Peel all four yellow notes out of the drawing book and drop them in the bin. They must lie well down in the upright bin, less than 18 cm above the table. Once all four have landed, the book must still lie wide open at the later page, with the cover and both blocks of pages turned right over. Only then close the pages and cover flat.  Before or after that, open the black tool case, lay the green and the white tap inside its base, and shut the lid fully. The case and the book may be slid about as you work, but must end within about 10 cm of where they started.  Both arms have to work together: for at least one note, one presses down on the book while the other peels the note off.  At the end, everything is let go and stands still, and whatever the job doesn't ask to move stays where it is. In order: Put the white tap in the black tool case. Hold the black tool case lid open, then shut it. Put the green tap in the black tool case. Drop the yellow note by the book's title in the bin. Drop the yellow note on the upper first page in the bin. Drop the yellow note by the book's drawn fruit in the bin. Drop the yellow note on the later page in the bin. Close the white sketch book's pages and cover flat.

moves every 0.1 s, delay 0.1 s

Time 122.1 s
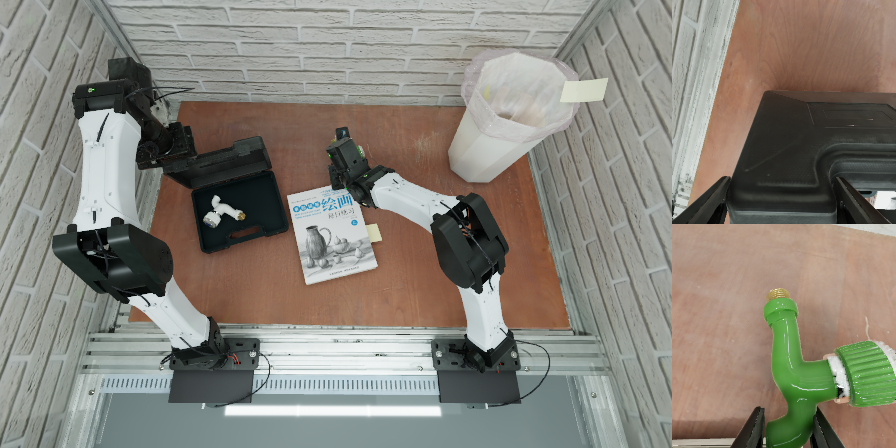C567 R508694376485573567596496527028 L415658355495597524595497531073

R456482467501477504490
R456483467501477504490
R456484466501477504490
R457484466501477504490
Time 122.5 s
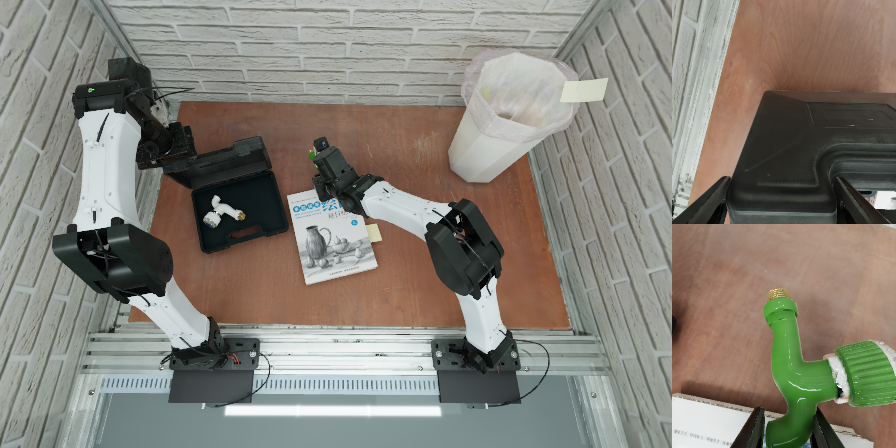C567 R494694366470573562588496547028 L415658355495597524595497531073

R457485465501477503490
R457486465501477503490
R456487465501477504490
R455488465500477504490
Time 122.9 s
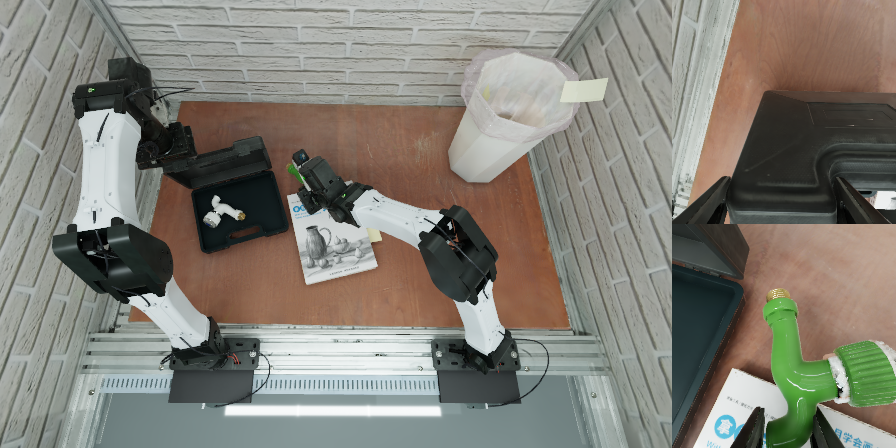C567 R484694358460573555579496561028 L415658355495597524595497531073

R454489467500477504490
R453492467500477504490
R454501468499478502490
R455509469498478500490
